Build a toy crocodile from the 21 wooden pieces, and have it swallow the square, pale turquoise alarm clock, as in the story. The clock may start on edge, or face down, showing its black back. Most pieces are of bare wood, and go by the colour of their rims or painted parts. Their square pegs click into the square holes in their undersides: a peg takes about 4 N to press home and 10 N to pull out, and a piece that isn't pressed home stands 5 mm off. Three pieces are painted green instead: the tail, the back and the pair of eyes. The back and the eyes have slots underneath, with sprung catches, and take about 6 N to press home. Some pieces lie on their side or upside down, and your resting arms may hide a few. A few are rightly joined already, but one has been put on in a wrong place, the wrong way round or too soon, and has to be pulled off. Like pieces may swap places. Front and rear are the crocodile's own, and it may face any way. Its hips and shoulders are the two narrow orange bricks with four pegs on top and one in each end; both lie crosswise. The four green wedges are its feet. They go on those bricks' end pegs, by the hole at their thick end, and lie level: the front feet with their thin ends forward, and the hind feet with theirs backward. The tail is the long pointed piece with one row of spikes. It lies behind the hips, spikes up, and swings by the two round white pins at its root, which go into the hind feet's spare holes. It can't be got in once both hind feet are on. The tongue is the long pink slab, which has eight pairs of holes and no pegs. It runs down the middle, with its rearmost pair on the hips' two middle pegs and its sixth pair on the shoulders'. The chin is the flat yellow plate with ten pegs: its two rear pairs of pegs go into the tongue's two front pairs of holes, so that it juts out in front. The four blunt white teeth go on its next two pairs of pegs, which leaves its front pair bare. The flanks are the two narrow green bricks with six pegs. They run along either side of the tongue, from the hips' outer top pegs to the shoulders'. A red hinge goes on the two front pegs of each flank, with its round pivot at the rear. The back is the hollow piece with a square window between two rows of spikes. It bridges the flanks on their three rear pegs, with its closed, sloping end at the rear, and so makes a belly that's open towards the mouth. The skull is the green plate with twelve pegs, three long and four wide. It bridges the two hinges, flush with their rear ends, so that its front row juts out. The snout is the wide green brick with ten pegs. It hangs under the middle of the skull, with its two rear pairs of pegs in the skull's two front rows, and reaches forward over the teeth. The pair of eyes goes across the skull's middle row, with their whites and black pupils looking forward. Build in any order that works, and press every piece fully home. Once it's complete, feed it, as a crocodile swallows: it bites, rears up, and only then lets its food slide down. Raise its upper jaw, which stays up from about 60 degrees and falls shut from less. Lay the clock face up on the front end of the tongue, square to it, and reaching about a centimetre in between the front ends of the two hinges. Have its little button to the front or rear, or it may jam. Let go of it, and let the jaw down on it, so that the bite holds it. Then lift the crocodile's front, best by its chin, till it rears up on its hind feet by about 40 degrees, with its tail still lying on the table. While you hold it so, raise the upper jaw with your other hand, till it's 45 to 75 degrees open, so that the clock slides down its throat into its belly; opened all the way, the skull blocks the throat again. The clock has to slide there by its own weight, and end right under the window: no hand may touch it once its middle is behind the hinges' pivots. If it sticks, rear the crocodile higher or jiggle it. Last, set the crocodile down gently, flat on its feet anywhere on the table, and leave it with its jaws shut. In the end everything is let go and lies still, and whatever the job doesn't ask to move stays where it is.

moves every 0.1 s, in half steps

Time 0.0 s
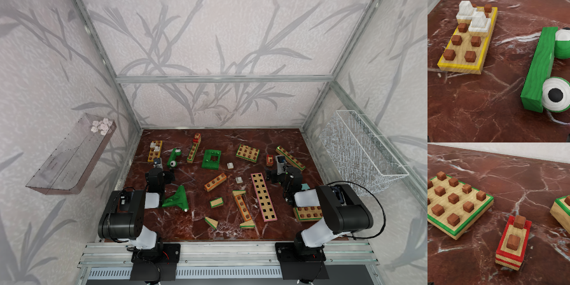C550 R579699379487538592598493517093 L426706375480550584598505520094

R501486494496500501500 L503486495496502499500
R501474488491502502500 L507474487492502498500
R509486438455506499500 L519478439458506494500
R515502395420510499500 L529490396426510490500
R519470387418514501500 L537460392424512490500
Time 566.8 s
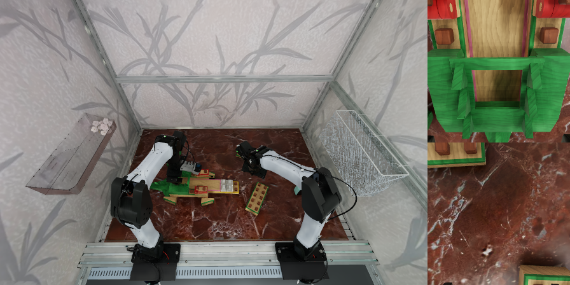C550 R552695373523591535590495456068 L455687355498600500496500400087

R485510630490480508500
R489512623488482507500
R490514619488484507500
R490516609490486508500
R488518600492488508500
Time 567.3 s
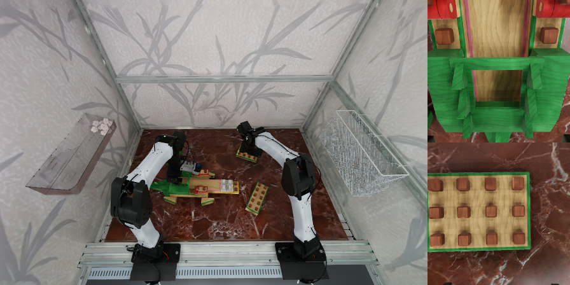C550 R552695402520591537592496460068 L455687355498600500496500400087

R487526577496492509500
R486532558497494512500
R490538526494494509500
R489536512494494509500
R489528503494496509500
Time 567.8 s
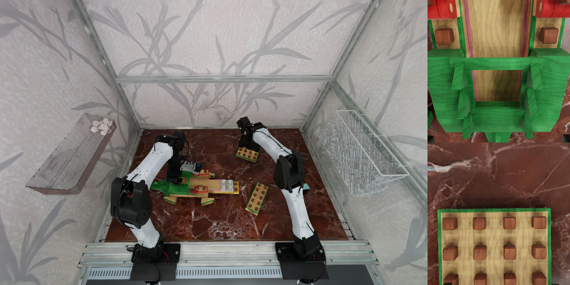C550 R551699411519591538592497461068 L455687355498600500496500400087

R489520502496496509500
R489520503496496509500
R489520503496496509500
R489520503496496509500
R489518503496496509500
R491516504498496510500
R493510504499496506500
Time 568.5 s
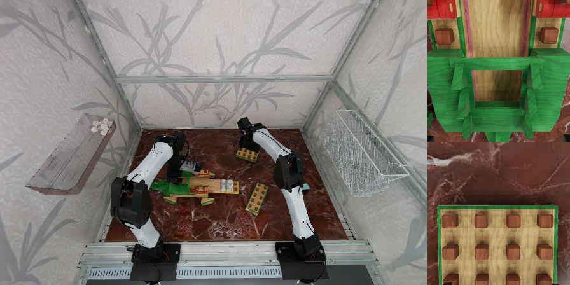C550 R551701411517592536592498462068 L455687355498600500496500400087

R493504502
R496504499
R499504498
R500504498
R501504496
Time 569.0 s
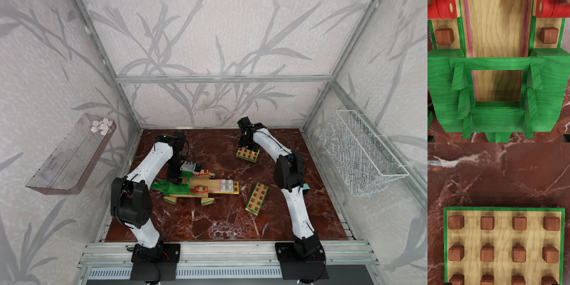C550 R550701412514592537593501463068 L455687355498600500496500400087

R501502496
R501502496
hold
hold
R501508506504502501494
R500516516506502501494
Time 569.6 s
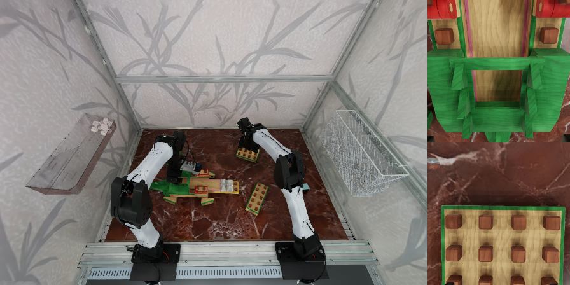C550 R550702412514592536593500463064 L455687355498600500496500400087

R501530521506502501491
R500534525508500502494
R504542517
R507546512502502500500
R506534510500502500500
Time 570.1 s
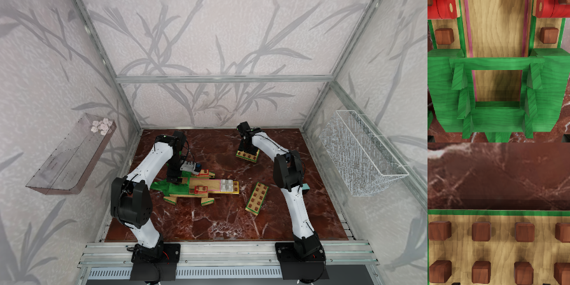C550 R550709413514592536593500463057 L455687355498600500496500400087

R506524510
R505512505
R503504505
R502498507
R502498507
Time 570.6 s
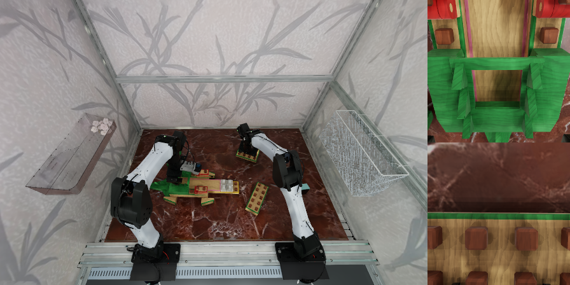C550 R551713413515592536593500463057 L455687355498600500496500400087

R502498507
R503498505
R503498505
hold
hold
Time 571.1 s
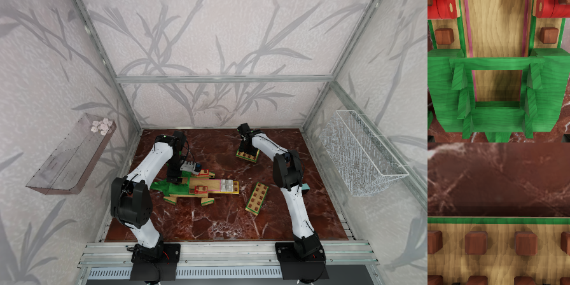C550 R551713414514592537593501462057 L455687355498600500496500400087

hold
hold
hold
R498498500498500500460
R498498500498500500460
R498498500498500500460
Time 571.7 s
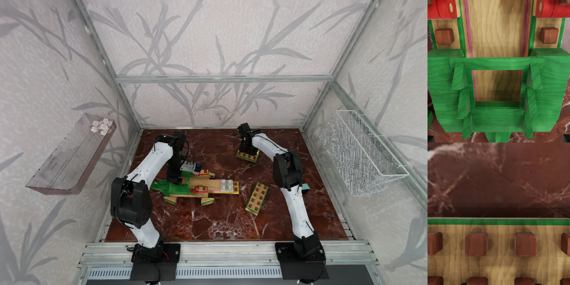C550 R551713414514592537593501462045 L455687355498600500496500400087

R498498500500500500460
R498498500500500500460
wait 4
R500488500
R500478500
R501454486
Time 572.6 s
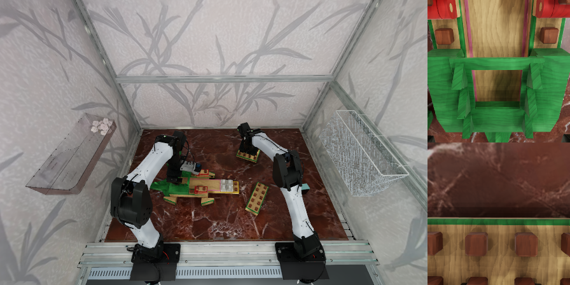C550 R552712413515592535593500462045 L455687355498600500496500400087

R502434474500504500490
R500410440502508500490
R496380415507512504490
R491368385511514505490
R487370373517516506490
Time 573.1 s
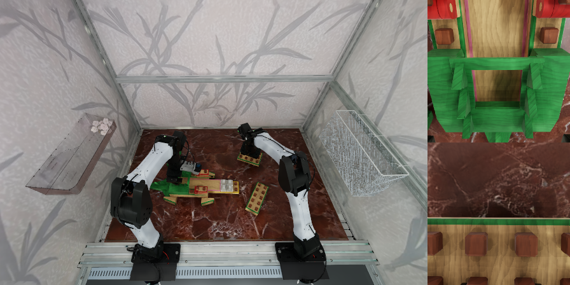C550 R551701399516594531591498460045 L455687355498600500496500400087

R490402364515518506490
R496436357514520503490
R499462350510522502490
R500474346510522502490
R502474348512522503490
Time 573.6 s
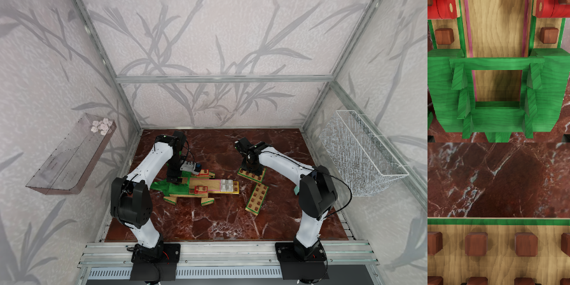C550 R548694367518594530589498454045 L455687355498600500496500400087

R504476349514524503490
R503488353513524505490
R505500353511524505490
R503516367509518504490
R502524381509514504490
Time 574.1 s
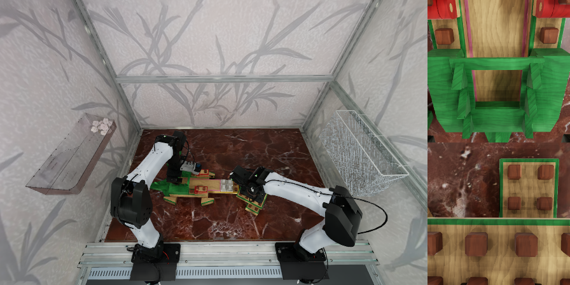C550 R545695336517594531587501451045 L455687355498600500496500400087

R505528419510508502490
R508528450510506500490
R512518482510504500490
R515512496508504500490
R514502501508502500490
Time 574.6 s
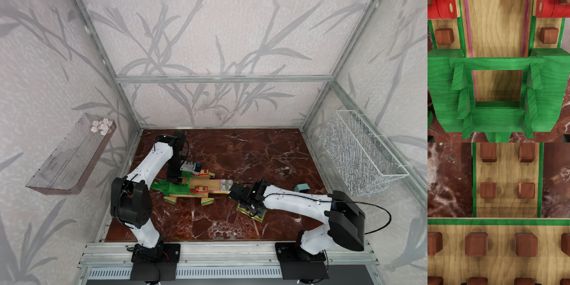C550 R545701327518594530587499451045 L455687355498600500496500400087

R512498503508502500490
R512496503508502500490
R514496503509502498490
R514496501509502498490
R514496501509502498490
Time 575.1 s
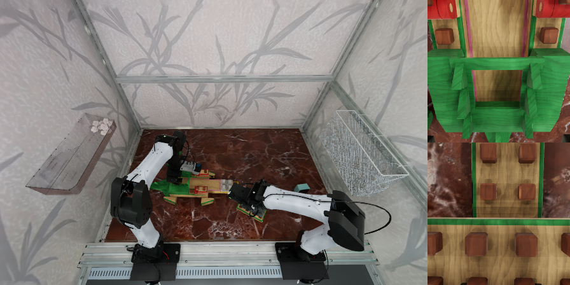C550 R545702327518593531587500450045 L455687355498600500496500400087

R512494501506502499490
R506492501
R501494502
hold
hold
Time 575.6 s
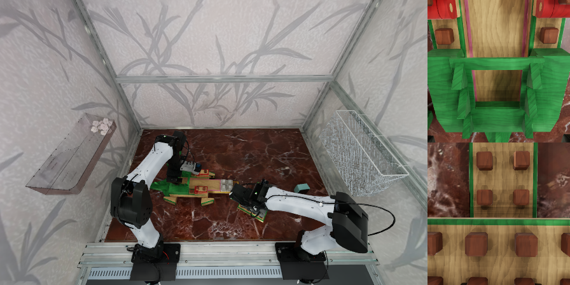C550 R546701327518592534586501450045 L455687355498600500496500400087

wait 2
R500502498
R500504498
R502506499
R502506499
R500504500
R500502500
hold
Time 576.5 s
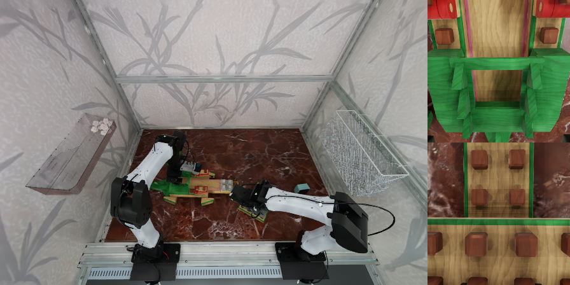C550 R547702327519592533586500450045 L455687355498600500496500400087

hold
hold
R497498503
R498498501
hold
hold
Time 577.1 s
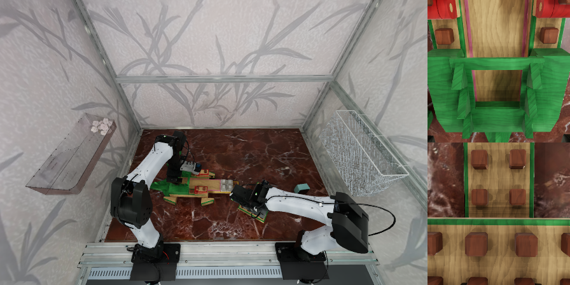C550 R547701327519592533586501450045 L455687355498600500496500400087

hold
R498502501
R498502501498498501490
R496502501
R496502499
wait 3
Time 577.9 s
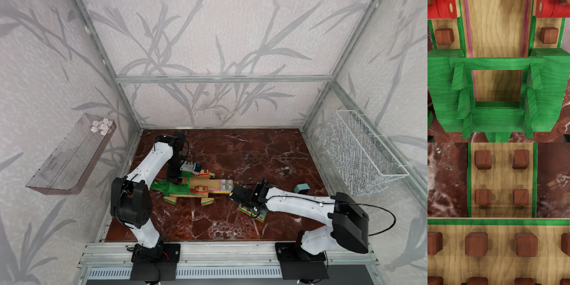C550 R546701327518592534587502450045 L455687355498600500496500400087

hold
hold
hold
hold
hold
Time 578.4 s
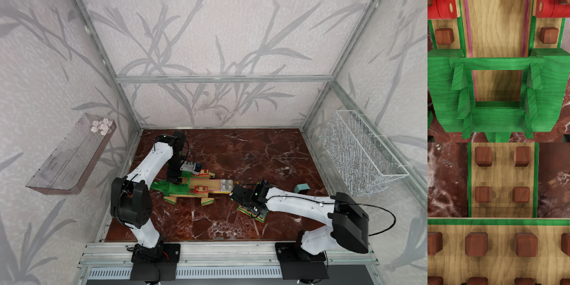C550 R546702327517593533587501451045 L455687355498600500496500400087

hold
R501500502
R501500504502502499490
R501502504
R501502502
hold
R503502503
R503502503
R503502503
R503502503
R504502501
R504502501
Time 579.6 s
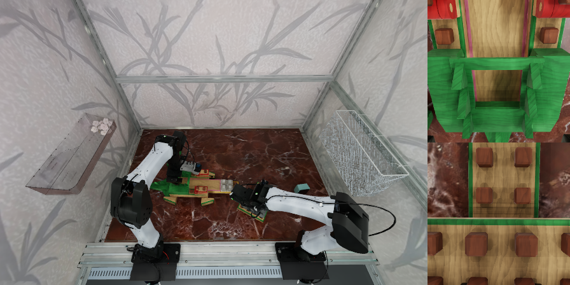C550 R546702327517593533587502451045 L455687355498600500496500400087

R504502501
R504502501
hold
hold
hold
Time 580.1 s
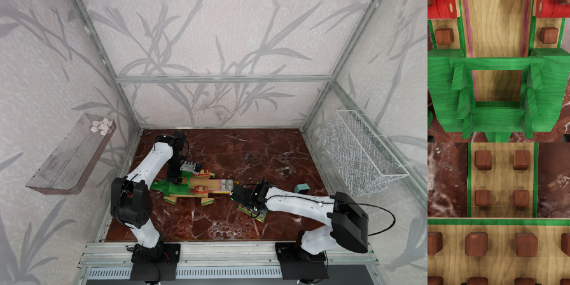C550 R547702327518592534587501450045 L455687355498600500496500400087

hold
R499502498
R499506498
R499508496
R501508496498500500490
R499506496
R499506496
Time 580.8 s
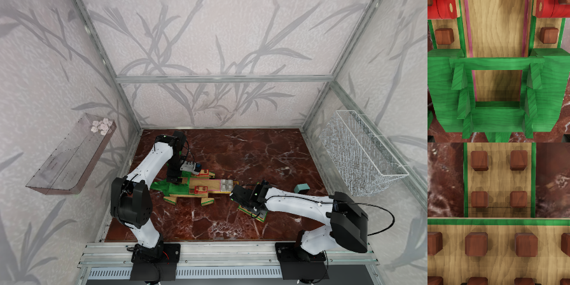C550 R547702327519592534586501450045 L455687355498600500496500400087

R500508492496500501490
R500512490494500501490
R503530480488500499490
R507550471482500498490
R514566450468500496490
R524584428454502493490
R529598404440504492490
R537610381428506491490
R537606381430506491490
R537606383430506491490
R537606383430506491490
R537606383430506491490
R524582417450504494490
R512556451469502499490
R503532478485502503490
R495508503501500504490
R496514501
R499518498
R499518498
R499518498
R499518498
R499518498
R499518498
R499518498
R499518498
R499518498
R499518498
R499518498
R499518498
R499514498
R499508498
R500496498
R502484500
R502472500498500500490
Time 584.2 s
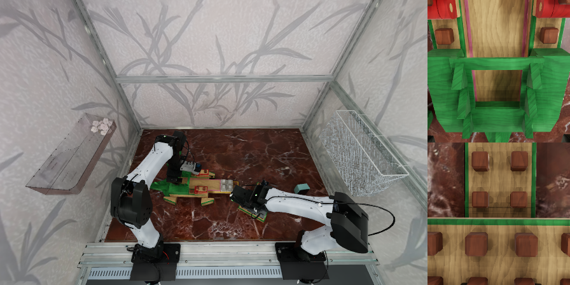C550 R547702327519592535587501450045 L455687355498600500496500400087

R501460502
R495458503
R495462503501498502490
R498470501
R498476501
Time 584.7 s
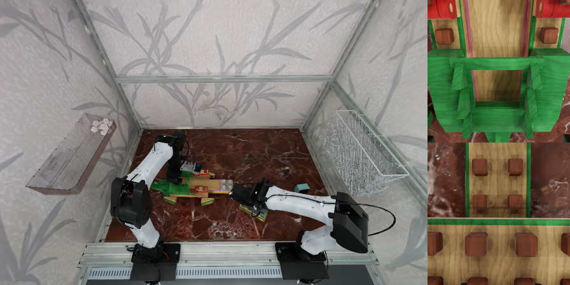C550 R548699327521592534587499450045 L455687355498600500496500400087

R495476503
R493476504503500505490
R493476504503498505490
R493478504505498505490
R495482503503500505490
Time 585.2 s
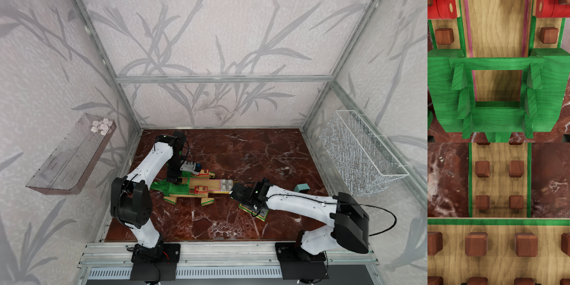C550 R547698328520592535587500450045 L455687355498600500496500400087

R498488501
R498494501
R498502501
R496508499500500502490
R494516499
R495522497497500503490
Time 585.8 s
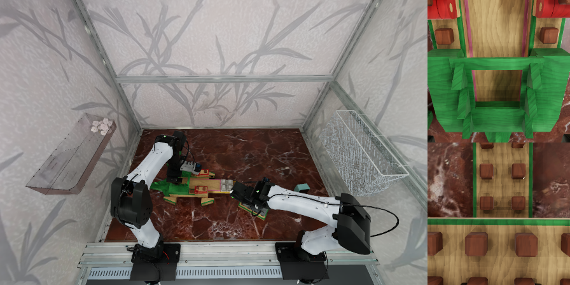C550 R547696328518592535586502450045 L455687355498600500496500400087

R495528497
R499532494
R500532492494500501490
R500528492494500499490
R499524494494500501490
